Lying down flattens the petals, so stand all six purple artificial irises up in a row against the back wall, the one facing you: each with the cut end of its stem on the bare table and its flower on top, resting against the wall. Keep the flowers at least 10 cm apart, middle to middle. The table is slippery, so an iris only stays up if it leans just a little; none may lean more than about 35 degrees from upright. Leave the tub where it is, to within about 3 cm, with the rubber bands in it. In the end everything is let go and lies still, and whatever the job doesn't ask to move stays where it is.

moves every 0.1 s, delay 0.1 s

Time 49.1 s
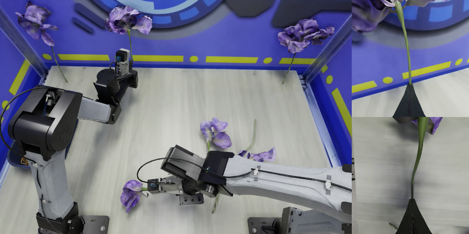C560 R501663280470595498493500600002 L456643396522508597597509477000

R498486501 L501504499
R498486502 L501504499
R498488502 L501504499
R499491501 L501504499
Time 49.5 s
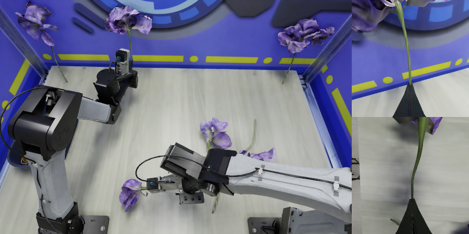C560 R501660280470595498493500600002 L456643396522508597597509477000

R499494501 L501504499
R499495501 L500503499
R499495501 L500503499
R499495501 L500503499
R499495501 L501503499
R500495501 L500503499
R499495501 L500503499
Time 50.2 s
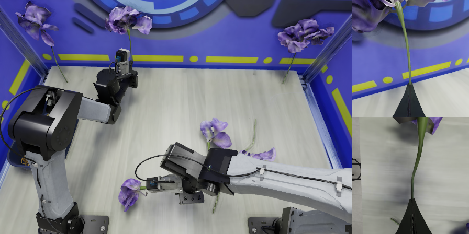C560 R501659280470595498493500600002 L456643396522508597597509477000

R499496501 L500503499
R499496501 L500503499
R500497501 L500503499
R499496501 L500503499
R499497501 L500503499
R500497501 L500503499
R500497501 L501503499
R500497501 L501503499
R500497501 L500503499
R500497501 L500503499
R500497501 L500503499
R499498501 L500503499
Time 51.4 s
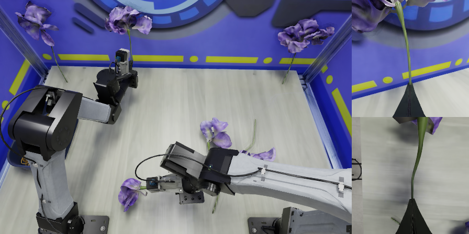C560 R501658280470595498493499600002 L456643396522508597597509477000

L501503499
L501503499
L500503499
L500503499
L500503499
L500503499
L500503499
L500503499
R502486502501501501499 L500501501
R504471504 L501500503498500499500
R501467506502502503499 L501500504
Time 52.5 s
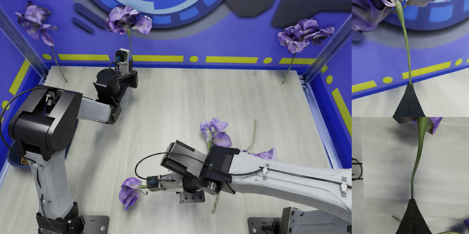C560 R502656280471596498493500600002 L456643396522508597597509477000

R503466515505505506499 L500498504
R510471521505507506499 L501497504
R516472525506509505499 L501497503
R516472530508511507499 L501497503500500500520
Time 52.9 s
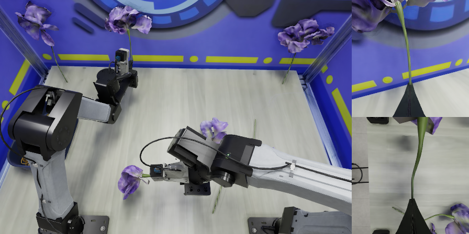C560 R504645285465594503500497600002 L456643396522508597597508477000

R518474532510513508499 L501497503500500500520
R515482526509511506499 L501496503500500500513
R516487527509511506499 L501484503504500500515
R520492529508513506499 L501479503505500500514
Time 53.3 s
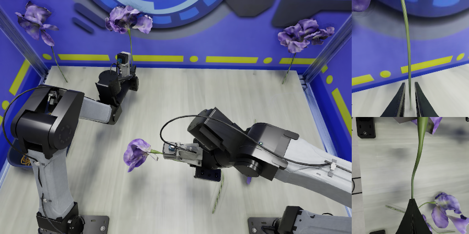C560 R508635294456588517513488598002 L456649396522514596597507477024

R520497525506512504499 L501479503506500500506
R522499525506512504499 L500479500506500500505
R522501528506513505499 L499479497505500500505
R521504523504512503499 L499479496505500500500
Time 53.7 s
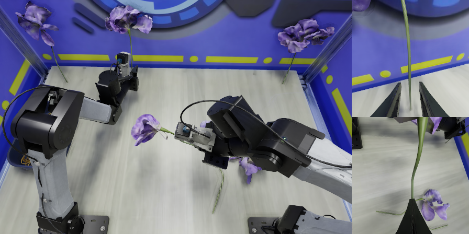C560 R513629305450581531528481594002 L456649395522515596597507477037

R521504524504512503499 L498475493506500500500
R522504528505513505499 L498470491507500500500
R520506524504512504499 L498466492508500499500
R521507524504512505499 L498458490510500499500
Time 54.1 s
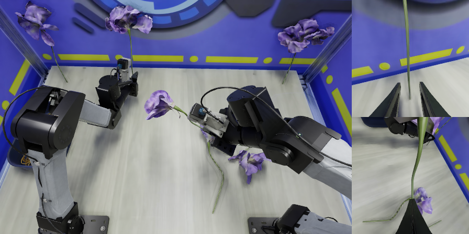C560 R519625315449574545542476587002 L455655392522520596597507477038

R522508528505513506499 L497452487512500499500
R520510523503512505499 L497452489511500499500
R520512522502512505499 L497448487510500499500
R520511526503513507499 L497443483509500499500
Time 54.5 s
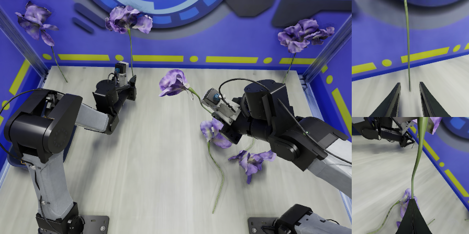C560 R526623325451565558555472578002 L454653387522519596597506477038

R518512522502512506499 L497443485509500499500
R518515521501511507499 L496441481504500500500
R519517525502512508499 L495444474498500501500
R518519523500511507499 L496441476500500501500
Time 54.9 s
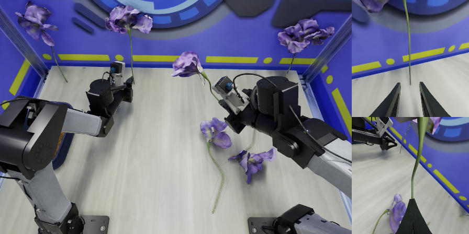C560 R532620335454554570568470567002 L452648380521526594597506476038

R518525523499512507499 L497436475501500500500
R519527527500513508499 L496444470496500501500
R517527523499511507499 L497449474498500501500
R519531523498512507499 L500444475499500500500
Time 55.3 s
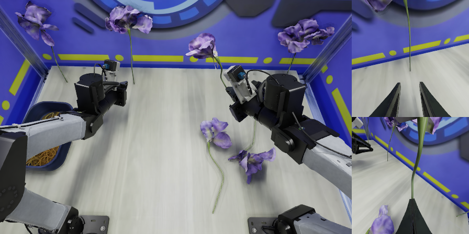C560 R538620345458542580578472555002 L449641369520542588597505476038

R520530527500513508499 L501447471496500501500
R518530523498512507499 L502443479500500500500
R520535523497513508499 L503433482504499499500
R522534526500515509499 L502438477500499500500
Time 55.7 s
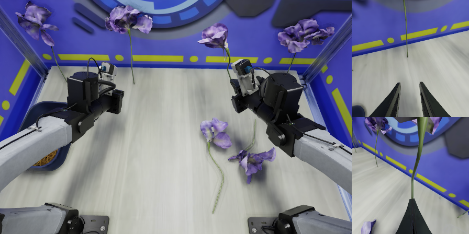C560 R542622355463533587586476545002 L449639356519560578597503474038

R521534522499514508499 L502444480501499500500
R522540522498515508499 L501442481502499500500
R523538525500516509499 L500445475499499501500
R522537521498515508499 L500448479502499500500
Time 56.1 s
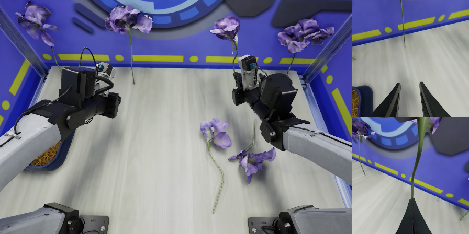C560 R547625365472521593593482532002 L449635345517574565596500474038

R523542521497515509499 L501447481503499500500
R523537525501516510499 L499451475499499501500
R521535521500515509499 L500454480501499500500
R520536523500514509499 L501453487507499499500
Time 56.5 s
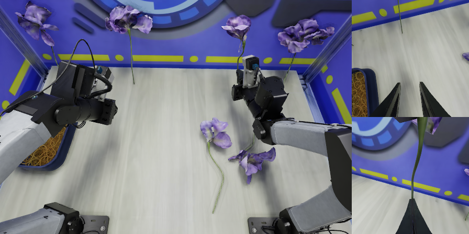C560 R553633373482515597597489520002 L448631334515584552597499474038

R520528527504514509499 L500456486508499499500
R521531529503514509499 L499459484507499499500
R520539527500513507499 L499459489509499499500
R518538524500511506499 L499461493511499498500
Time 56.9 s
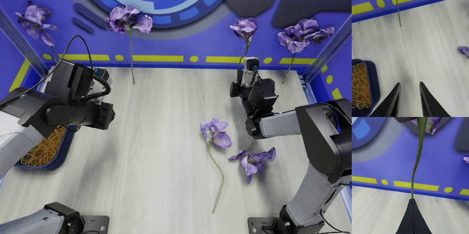C560 R557641383492509599600496508002 L448627326514588546597498475038

R516533520500509505499 L499464495512500498500
R512525511499506504499 L499466498512500498500
R509523508499505503499 L499468500511500499500
R506521508499504502499 L498470502511500499500
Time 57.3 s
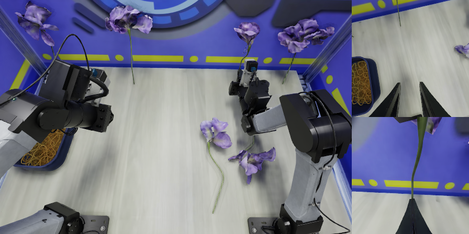C560 R560648389498507600600500502002 L449625324514587546597498475038

R506524508498503502499 L499470503511500499500
R506525506498503501499 L499470504512500499500
R506521504498503501499 L499470504512500499500
R504520503498502501499 L499470504511500499500
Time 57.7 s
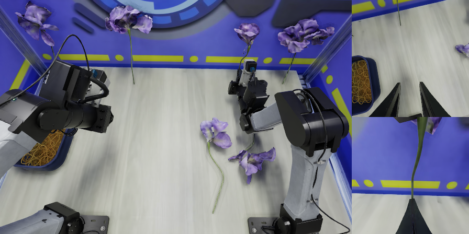C560 R561651392499507600600500501002 L448625324514588546597498475038

R503520503 L499470504511501499500
R504521503 L499470504512501499500
R503522503498502501499 L499470504511501499500
R503519501 L499470504511501499500
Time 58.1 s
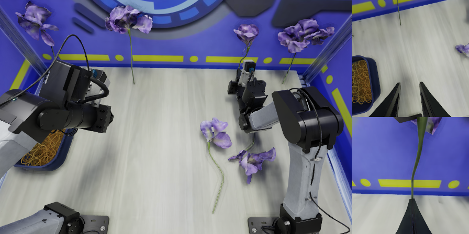C560 R562654394500506600600500500002 L448625324514588546597498476038

R502516500 L499470504511501499500
R502514498 L499470504511501499500
R502514498 L499470504511501499500
R503514498 L499470504511501499500
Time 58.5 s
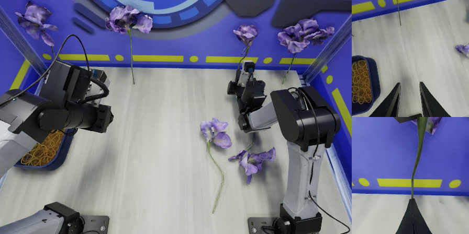C560 R562654394500506600600500500002 L448625324514588546597498476038

R503515498 L499470504511501499500
R502514498 L499475502510501499500
R503515498 L499485501507501500500
R503514498 L500494501503500501500
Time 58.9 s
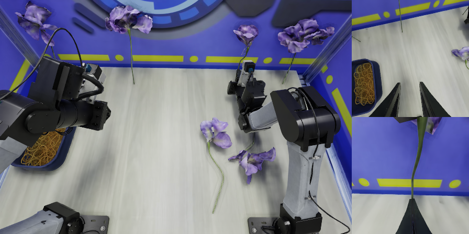C560 R562654394500506600600500500002 L448619324515584553597498475038

R502514498 L501497502
R502514498 L501498502
R502514498 L500498502
R502514498 L501498502
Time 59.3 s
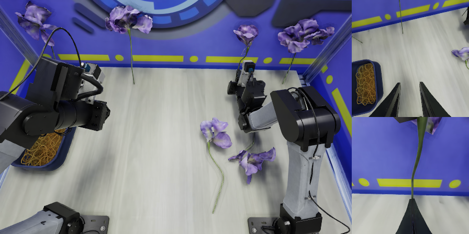C560 R562654394500506600600500500002 L448618324514583554597499475038

R502514498 L501498502
R502513498 L501499502
R502508498 L501499502
R501503499 L501499502
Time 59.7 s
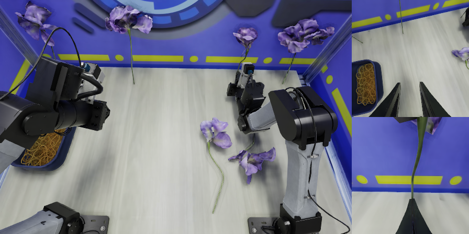C560 R562657394500508600600501500002 L448618324514583554597499475038

R501501499 L501499502
R501501499 L501499502
L501499502
R501502499 L501499502
R501502499
R500502499
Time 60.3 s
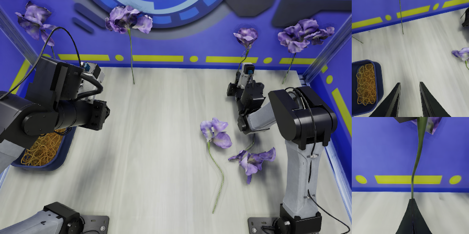C560 R562657394501508600600501499002 L448617324514583555597500475038

R500502499
R500502499
R500502499
R500502499
R500502499
R500502499
R500505501
R500507502
R501509504
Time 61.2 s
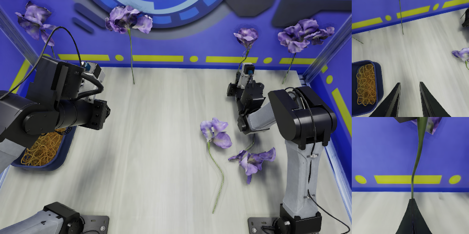C560 R562658394501508600600501499002 L448617325514583555597500475038

R501507505
R501502505
R502502504501500501499
R502504504
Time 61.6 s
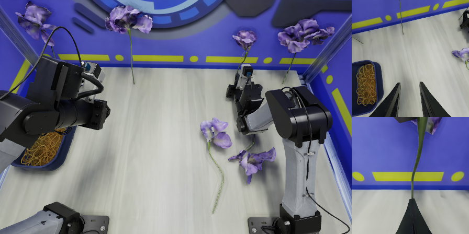C560 R562661395501508600600501499002 L448617325514583555597500475038

R502505504
R502505503
R501505502
R501505501
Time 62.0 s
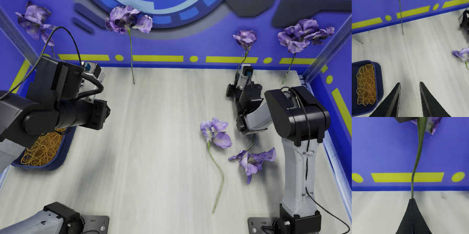C560 R562661396501507600600502498002 L448617325514583555597500475038

R501505501
R501505500
R501505500
R501505500
R501505500
R501505500
R501505500
R501505500
R501505500
R501504500
R500504499
R500504499
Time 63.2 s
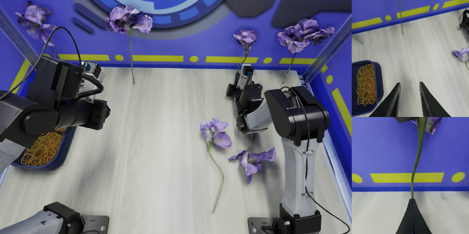C560 R563661396501507600600502498002 L448617325514583555597500475038

R500504499
R500504499
R500504499
R500504499
R500504499
R500504499
R500504499
R500504499
R500504499
R500504499
R500503499
R500501500
R499498500
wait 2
R499498500500500500519
R500498500500500500519
R500496500500500500526 L511505495
R499486500503500501514 L523511490499501499500
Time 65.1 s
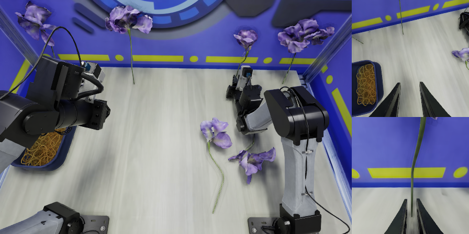C560 R563665396501511599600502498023 L449617325514582555597500475038

R498483498504500501510 L530518485497500500500
R498481496505500501505 L529526482495497501500
R498480495505500501500 L526530482493496502500
R497475493506500501500 L525530483493495502500
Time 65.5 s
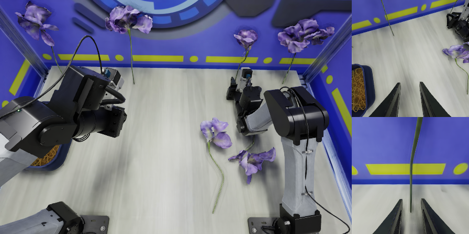C560 R563667395502513599600501498037 L461619320519582554595499469038

R497471492507500501500 L525529483493495502500
R497469490506500501500 L527529482493495503500
R497469492506500501500 L517525487494495503500
R497465491507500502500 L517523488495495502500
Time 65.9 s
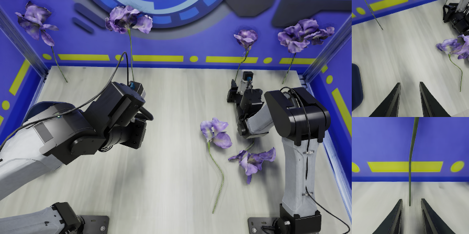C560 R564667392502514599600501498037 L473625315518585549595498467038

R496462490508500502500 L521521487495495502500
R496459488508500502500 L528523483495497502500
R496458492509500502500 L521518488496496502500
R496451491510500502500 L522512490497496500500
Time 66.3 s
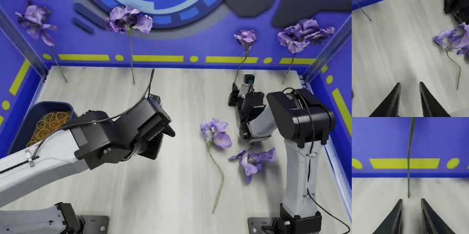C560 R565667387502517599600501498037 L482633309516589543594499467038

R495446489510500502500 L527511490497496499500
R495442486510500502500 L532515487496498500500
R494447490509500502500 L523513490497497500500
R494448486506499501500 L523512490497497500500
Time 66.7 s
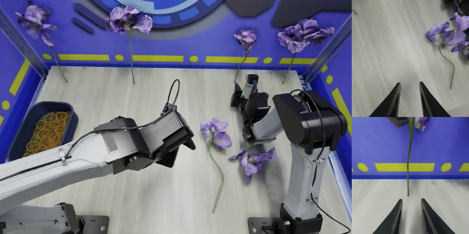C560 R565661383502516599600501498037 L491637305515591540594498467038

R495448481502498501500 L527512488497497500500
R495440477502497501500 L534516486496498501500
R494440484506497501500 L524515489497498501500
R497442483504496501500 L523515490496498500500
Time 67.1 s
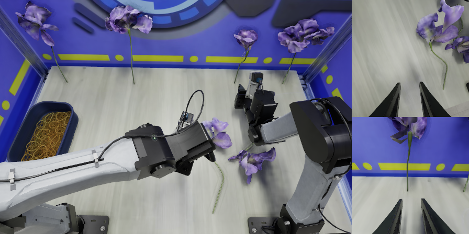C560 R566655377502524597600499498037 L502642301515592536594498466038

R501450479498495500500 L527514488496498500500
R504445475497494500500 L534517485495499500500
R504442484504495501500 L525516486495499501500
R506445483503495501500 L524517486494499501500
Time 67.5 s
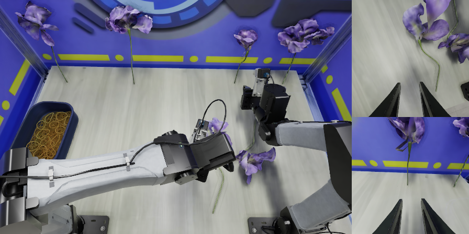C560 R568647369499537593600499502037 L511646297515593534594498465038

R508454479498494499500 L528518486494499500500
R512447477498493499500 L532522483493499501500
R506441490506494499500 L521520485494499502500
R507437492507493499500 L519519487495499501500
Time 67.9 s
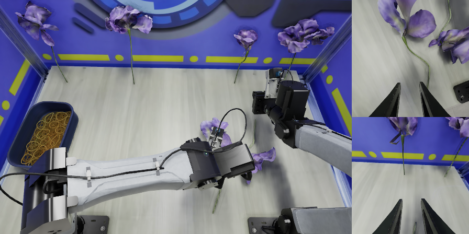C560 R573644359497552586600500504037 L522651293515594530593496464038

R511443486502492498500 L520518488495499501500
R518441480500492498500 L524521487495499501500
R509440492507493498500 L516518489496499502500
R509443492507492497500 L511518491496499502500
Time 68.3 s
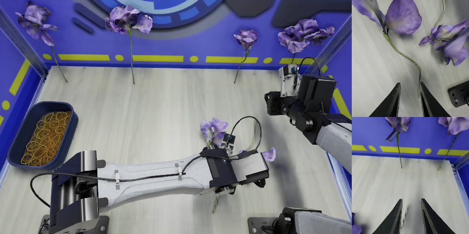C560 R580637352494563578600501506037 L530656290515595528593495464038

R513453484502491497500 L511516493497499501500
R521453478500491496500 L513519493497499501500
R512451490506491496500 L509517493498499502500
R511453490507490495500 L506516495498499502500
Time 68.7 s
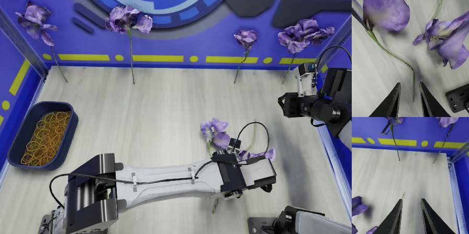C560 R587633344492572569600503509037 L534660289515595527593495464038

R514459483502490496500 L504514498
R522461477499490495500 L504515499
R514461491506491494500 L501513499
R514467492506490493500 L499510499
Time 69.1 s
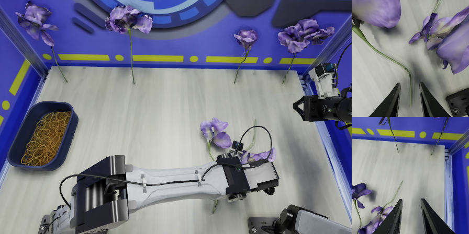C560 R594628335489579560599505513037 L536663288515595526593496464038

R514475486501490495500 L499507499
R518475484501491494500 L499506499
R511474495506492494500 L499506499
R508474497507492494500 L499506499
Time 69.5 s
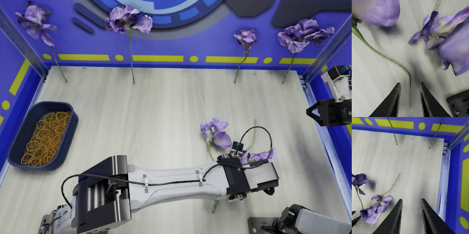C560 R600626328486584552598506516037 L536664288515595526593496464038

R506474496507493495500 L498507499
R508475495507494495500 L498507498
R506475497508495495500 L498507498
R505476499508495495500 L498507499
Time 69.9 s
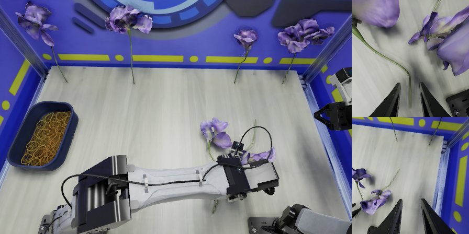C560 R603624324485585550598506519037 L537663288515595526593495464038

R503477500508495495500 L498507499
R503477501508496495500 L498507498
R503477500508496495500 L498507498
R503476500508497496500 L498507498
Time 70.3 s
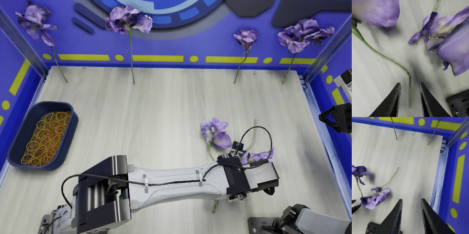C560 R604623322485586550598505520037 L537663288515595526593495464038

R502478502508497496500 L498507499
R500479504508497496500 L498507499
R499481505508497496500 L498506499
R499481505508497496500 L498505499
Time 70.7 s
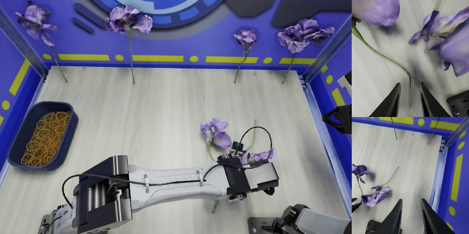C560 R605622321485586550598505521037 L537664288514595526593496464038

R499481506508497496500 L498505499
R499481506508497496500 L498504499
R499481506508497496500 L498504499
R499481505508498496500 L499503499
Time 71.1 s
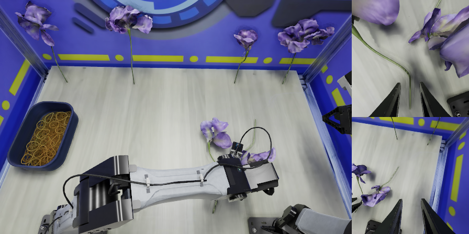C560 R605622321485585550598505521037 L536665288514596526593496465038

R499481505508498496500 L499503499
R499481505508498496500 L499503499
R499481505508498496500 L499502499
R499481505508498496500 L499502500
R499481505508498496500 L499502500
R499482505507498496500 L499501500
R499486503506498496500 L499502499
